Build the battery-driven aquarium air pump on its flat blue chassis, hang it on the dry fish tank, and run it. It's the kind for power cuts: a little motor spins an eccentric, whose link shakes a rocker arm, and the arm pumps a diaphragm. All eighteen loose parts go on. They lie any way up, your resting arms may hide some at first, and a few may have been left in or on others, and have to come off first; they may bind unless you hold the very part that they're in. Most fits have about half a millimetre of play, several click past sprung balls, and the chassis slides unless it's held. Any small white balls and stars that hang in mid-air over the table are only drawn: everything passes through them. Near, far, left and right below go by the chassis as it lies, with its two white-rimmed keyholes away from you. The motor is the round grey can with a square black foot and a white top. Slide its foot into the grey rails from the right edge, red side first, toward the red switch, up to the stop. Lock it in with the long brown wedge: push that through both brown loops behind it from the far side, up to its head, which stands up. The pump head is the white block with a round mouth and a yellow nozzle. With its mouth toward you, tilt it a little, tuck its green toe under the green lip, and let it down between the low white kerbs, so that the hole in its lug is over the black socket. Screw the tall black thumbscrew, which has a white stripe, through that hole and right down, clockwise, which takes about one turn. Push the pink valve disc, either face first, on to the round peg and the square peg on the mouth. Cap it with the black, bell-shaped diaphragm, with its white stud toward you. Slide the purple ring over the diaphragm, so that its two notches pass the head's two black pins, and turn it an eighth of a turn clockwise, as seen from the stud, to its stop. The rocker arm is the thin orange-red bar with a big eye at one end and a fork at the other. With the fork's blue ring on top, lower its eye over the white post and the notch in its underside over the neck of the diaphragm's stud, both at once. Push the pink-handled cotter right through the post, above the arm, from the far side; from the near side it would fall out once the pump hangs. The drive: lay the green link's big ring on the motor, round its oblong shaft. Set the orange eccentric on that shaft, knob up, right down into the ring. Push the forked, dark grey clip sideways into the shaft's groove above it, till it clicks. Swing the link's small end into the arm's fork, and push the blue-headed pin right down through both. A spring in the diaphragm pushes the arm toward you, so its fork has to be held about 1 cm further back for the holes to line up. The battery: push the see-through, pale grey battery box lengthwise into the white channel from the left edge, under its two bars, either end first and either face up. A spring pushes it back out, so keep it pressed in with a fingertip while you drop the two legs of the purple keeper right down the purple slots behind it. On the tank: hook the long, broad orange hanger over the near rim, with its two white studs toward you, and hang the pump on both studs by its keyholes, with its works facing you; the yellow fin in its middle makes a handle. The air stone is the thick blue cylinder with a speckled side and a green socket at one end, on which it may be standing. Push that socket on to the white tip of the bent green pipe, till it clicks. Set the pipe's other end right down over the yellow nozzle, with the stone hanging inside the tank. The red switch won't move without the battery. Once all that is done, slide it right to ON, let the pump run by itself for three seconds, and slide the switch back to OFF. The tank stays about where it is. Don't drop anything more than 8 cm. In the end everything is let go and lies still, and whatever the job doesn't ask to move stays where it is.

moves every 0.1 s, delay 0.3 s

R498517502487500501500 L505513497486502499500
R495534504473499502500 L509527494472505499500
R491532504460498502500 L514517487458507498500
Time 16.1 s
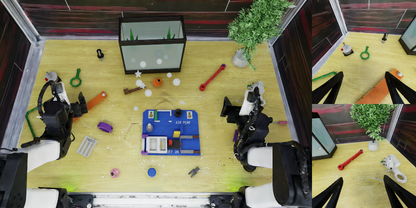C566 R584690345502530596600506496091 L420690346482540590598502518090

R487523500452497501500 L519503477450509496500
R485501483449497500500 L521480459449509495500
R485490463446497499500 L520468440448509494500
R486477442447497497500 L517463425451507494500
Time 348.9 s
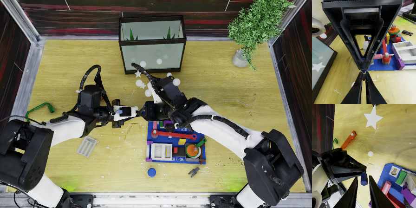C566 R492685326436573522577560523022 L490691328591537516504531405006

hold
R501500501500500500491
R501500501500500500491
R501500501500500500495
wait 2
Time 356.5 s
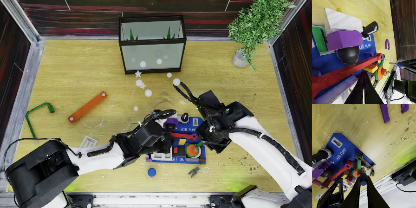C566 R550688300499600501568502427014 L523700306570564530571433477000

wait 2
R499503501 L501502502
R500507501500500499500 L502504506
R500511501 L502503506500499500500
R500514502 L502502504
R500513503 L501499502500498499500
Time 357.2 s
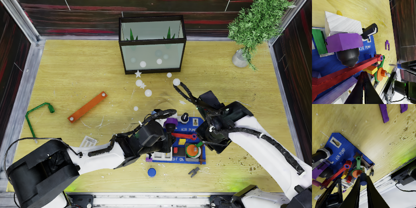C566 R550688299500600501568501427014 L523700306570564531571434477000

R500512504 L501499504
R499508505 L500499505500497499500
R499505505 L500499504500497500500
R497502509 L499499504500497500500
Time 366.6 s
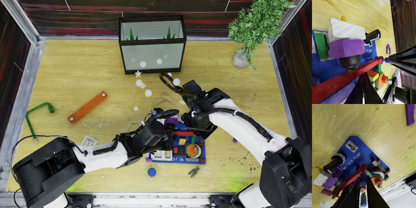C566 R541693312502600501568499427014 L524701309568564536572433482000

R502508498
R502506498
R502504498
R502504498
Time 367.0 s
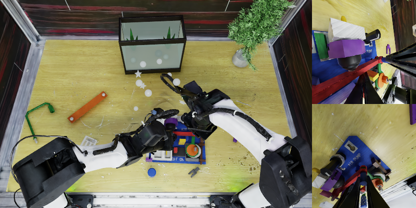C566 R541695312501600500568500427014 L524701309568564536572433482000

R502504498
R502504498
R502504498
R502504498
R502504498
R501502499 L494496494
R500500500500500500500 L487492489499500501500
R500500500500500500514 L482486485502506503500
R500500500500500500510 L479481482505512506500
R500500500500500500505 L481485478510524511500
L481495472512535516500
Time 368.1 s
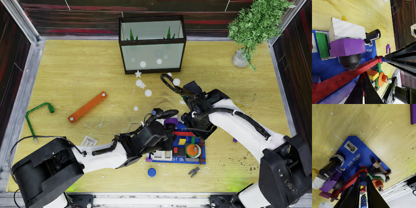C566 R541695312501600500568499427016 L523700308568564536572434481000

R501491497499499499500 L479505470512541519500
R503481495498500498500 L479506469512545518500
R500470497500499500500 L483501472511544514500
R497461501504499502500 L485498473509542510500
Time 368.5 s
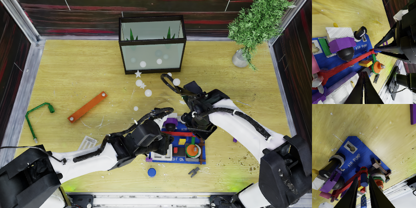C566 R542696312501600500568499427024 L520693305570564531571440463000

R497451495512501506500 L488502478505533507500
R498442486518503510500 L489508482501524506500
R499446468522506512500 L493515487499515504500
R499460451522509513500 L496521491498509502500
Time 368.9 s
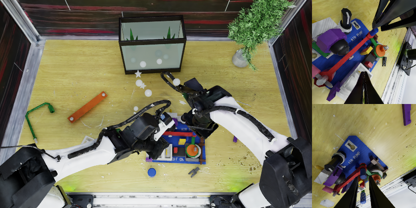C566 R542690311501600500568499427024 L516695299567573510556459428000

R498493444514511509500 L494525491497506503500
R497516448507512506500 L492526491496503503500
R498537460500512498500 L485526487494502506500
R499547467496510493500 L479525485493500509500
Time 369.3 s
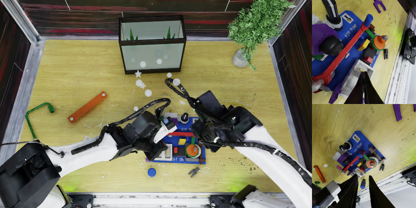C566 R541675299488597521566523429024 L515699297565576503546463419000

R501545478495509488500 L474528483491500512500
R503541484494506485500 L470533480490499514500
R502530493495505486500 L466537478489499516500
R502523496497504488500 L463540477488498518500
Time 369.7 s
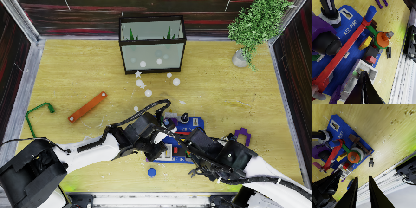C566 R542688283495598518565517426024 L515702297565576502545463419000

R501511500500503493500 L463540476488498518500
R501504501501502497500 L464539476488499518500
R501499502502502499500 L464539477488498517500
R501498501502502499500 L464539477488498517500
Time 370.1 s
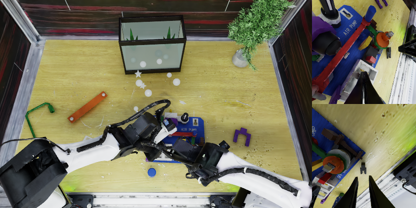C566 R543699279511599509564500423024 L515702297565576502545463419000

R501498501 L464539477488498517500
R501498501 L464539477488498517500
R501498501 L464539477488498517500
L464539477488498518500
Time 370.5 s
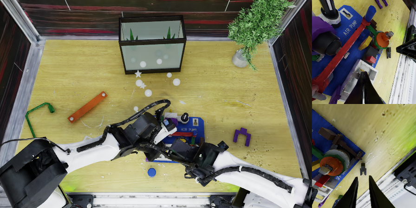C566 R542700279512599509564500423024 L515702297565576502545463419000

L464539477488499518500
L464539477488498518500
L464539477488498518500
L464539477488498518500
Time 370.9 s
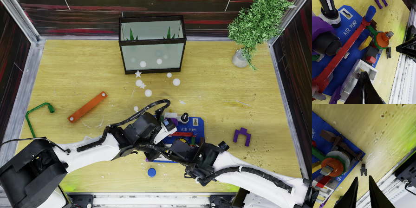C566 R543700279513599511562500422024 L515702297565576502545463419000

L464539477488498518500
L464539477488499518500
L464539477488498518500
L464539477488498518500
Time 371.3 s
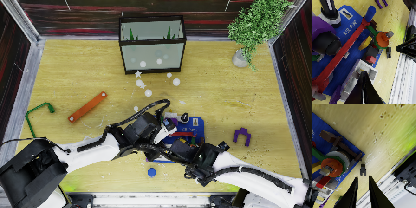C566 R543700279513599511562500422024 L515702297565576502545463419000

R498508501 L464539477488498518500
R498515501 L464539477488498518500
R498516501 L464539477488498518500
R501520500 L464539477488498518500
R501520500 L464539477488498518500
R501519500 L464539477488498518500
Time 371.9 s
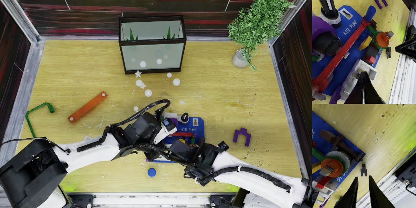C566 R543701280513599511562500422024 L515702297565576502545463419000

R501518501 L464539477488498518500
R501516502 L464539477488499518500
R502515501 L464539477488498518500
R503514501 L464539477488498518500
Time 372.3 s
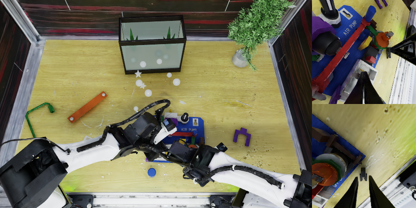C566 R543705279513599510562500422024 L515702297565576502545463419000

R503515501 L464539477488498518500
R503514501 L464539477488498518500
R503511500 L464539477488499518500
R503508500 L464539477488498518500
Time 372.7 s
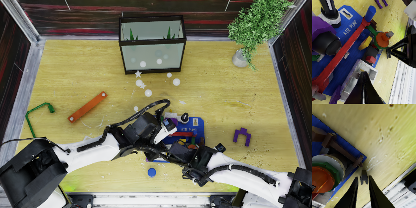C566 R542708280513599511562501422024 L515702297565576502545463419000

R504507500 L464539477488498518500
R505507499 L464539477488498518500
R505507499 L464539477488498518500
R504505499 L464539477488498518500
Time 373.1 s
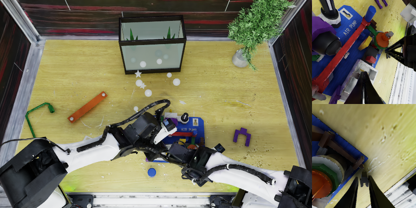C566 R542709280512599511562501422024 L515702297565576502545463419000

R501503500 L464539477488498518500
L464539477488498518500
L464539477488498518500
L464539477488498518500
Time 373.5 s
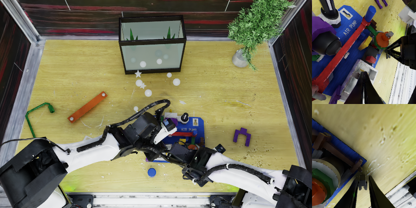C566 R543711280513599511562500422024 L515702297565576502545463419000

L464539477488498518500
L464539477488498518500
R501500499501500500476 L464539477488498518500
R501500499501500500476 L464539477488498518500
R501500500501500500482 L464539477488498518500
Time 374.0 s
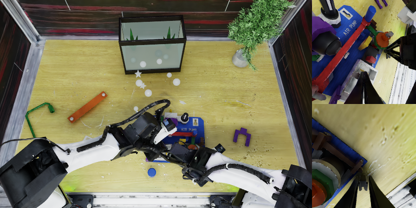C566 R543711280513599511563501422024 L515702297565576502545463419000

R501500500501501500482 L464539477488498518500
R501500500501501500482 L464539477488498518500
L464539477488498518500
L464539477488498518500
R503490499500501498490 L464539477488498518500
R505480498499500497490 L464539477488498518500
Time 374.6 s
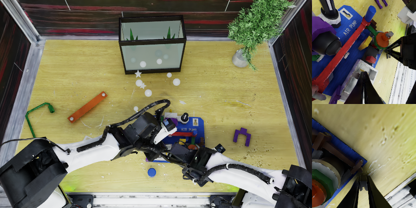C566 R543711280512599511563501422018 L515702297565576502545463419000

R502467500503499504490 L464539477488498518500
R495456505507498513490 L464539477488498518500
R495443515512494522490 L464539477488498518500
R498435521514490525490 L464539477488498518500
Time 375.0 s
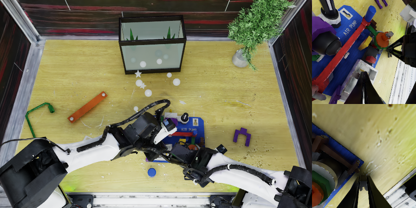C566 R545711279514598511563499422018 L515702297565576502545463419000

R505436531511487518490 L464539477488498518500
R508440537507484510490 L464539477488498518500
R508468546494486499490 L464539477488498518500
R506494550483487492490 L464539477488498518500
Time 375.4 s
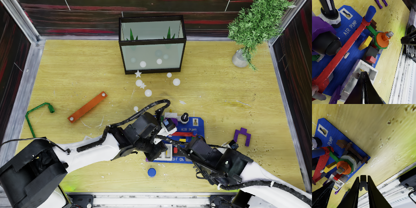C566 R546693285493596525560524424018 L515702297565576502545463419000

R499519539477489491490 L464539477488498518500
R494527527478490493490 L464539477488498518500
R490520513487492499490 L464539477488498518500
R488514509494494502490 L464539477488498518500
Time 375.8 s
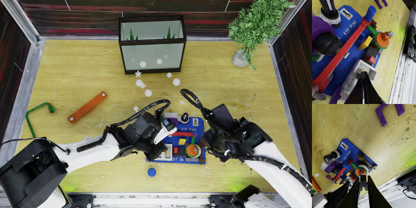C566 R552686300496598517562516423019 L515702297565576502545463419000

R488505507499495504490 L464539477488498518500
R489500507501497505490 L464539477488498518500
R490498506501497505490 L464539477488498518500
R491498505501498504490 L464539477488498518500
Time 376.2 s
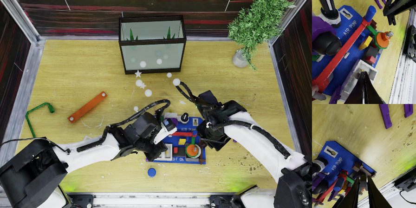C566 R552696303504600499567497426019 L515702297565576502545463419000

R492498504501498504490 L464539477488498518500
R492498504500498504490 L464539477488498518500
R493498504500498503490 L464539477488498518500
R495498504 L464539477488498518500
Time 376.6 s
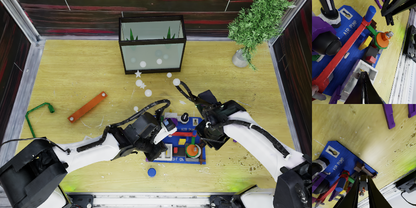C566 R552696304503600500567498426019 L515702297565576502545463419000

R496497504 L464539477488498518500
R497496504 L464539477488498518500
R498497503 L464539477488498518500
R499499502 L464539477488498518500
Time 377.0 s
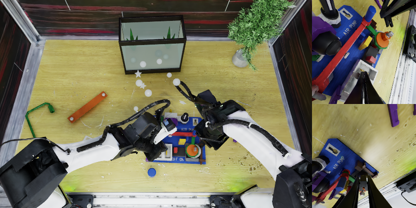C566 R551696304501600499568499427019 L515702297565576502545463419000

L464539477488498518500
L464539477488498518500
L464539477488498518500
R499501498 L464539477488498518500
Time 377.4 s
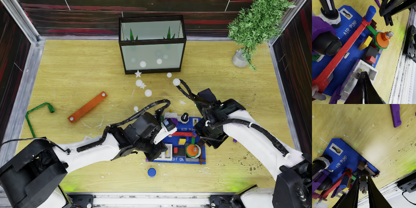C566 R550695305500600500569500427019 L515702297565576502545463419000

R497502496499500500490 L464539477488498518500
R496504494498501500490 L464539477488498518500
R495505492497501500490 L464539477488498518500
R494505491497501500490 L464539477488498518500
R494505491497502500490 L464539477488498518500
R497504492498502500490 L464539477488498518500
R499504494498503499490 L464539477488498518500
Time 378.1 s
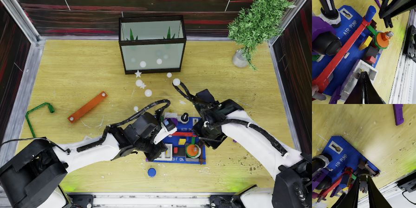C566 R549696304499600499570500428019 L515702297565576502545463419000

R500506494498502499490 L464539477488498518500
R500508494 L464539477488498518500
R500507494 L464539477488498518500
R501506493 L464539477488498518500
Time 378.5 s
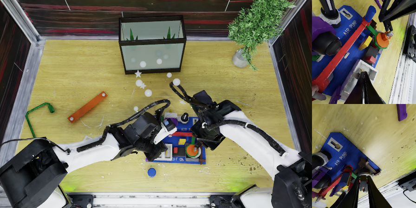C566 R547696303499600498570499428019 L515702297565576502545463419000

R500506492 L464539477488498518500
R499506491 L464539477488498518500
R498505490 L464539477488498518500
R497505489 L464539477488498518500
R498505489498502500490 L464539477488498518500
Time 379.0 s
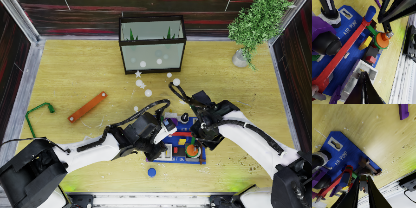C566 R547697303499600499570499428019 L515702297565576502545463419000

R498505489498503501490 L464539477488498518500
R498505490497503501490 L464539477488498518500
R498504491498502502490 L464539477488498518500
R498504492498502502490 L464539477488498518500
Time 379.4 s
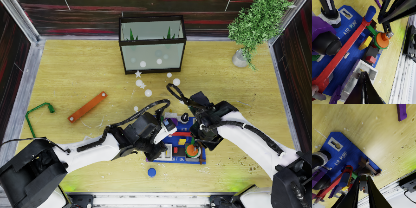C566 R547697303501600499570499429019 L515702297565576502545463419000

R498504492498502502490 L464539477488498518500
R498502493 L464539477488498518500
R499501495 L464539477488498518500
R499501496 L464539477488498518500
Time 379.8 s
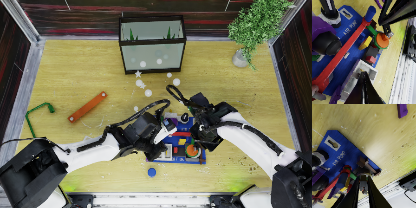C566 R546697302501600498569498428019 L515702297565576502545463419000

R500501496 L464539477488498518500
R500501496 L464539477488498518500
R500501496 L464539477488498518500
R500501496 L464539477488498518500
